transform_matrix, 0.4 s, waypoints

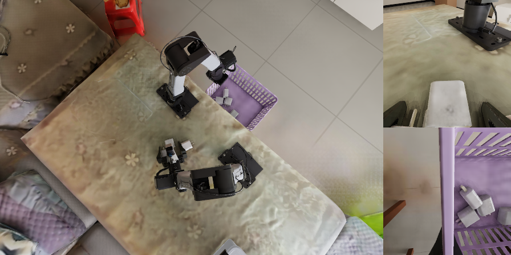R -269 -169 -53, -21 9 -97, -9 99 11, 4. L 168 -68 14, -41 -83 -39, -89 46 -4, 92. Camera 128 47 987, -10 -11 -99, -74 67 0
right matrix: -0.974 -0.088 -0.209 -0.269 -0.109 0.990 0.091 -0.169 0.199 0.112 -0.974 -0.053; gripper: 0.004
left matrix: -0.210 -0.889 -0.406 0.168 -0.330 0.456 -0.827 -0.068 0.920 -0.040 -0.389 0.014; gripper: 0.092

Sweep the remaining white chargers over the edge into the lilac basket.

right gripper: 0.000
left matrix: -0.179 -0.879 -0.441 0.102 -0.369 0.476 -0.799 -0.068 0.912 0.019 -0.410 0.012
